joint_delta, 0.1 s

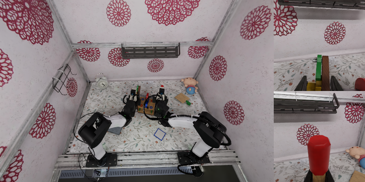R joints 45 96 45 56 59 -6, 387 -117 262, 97 -24 7, -24 -97 1, 14. L joints -39 99 43 54 -27 -1, 410 66 220, 98 -22 -2, -22 -98 1, 34. Camera -133 65 891, 64 -1 -77, -3 -100 -1

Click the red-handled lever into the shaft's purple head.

R493517504517514494487 L500500500500500500501
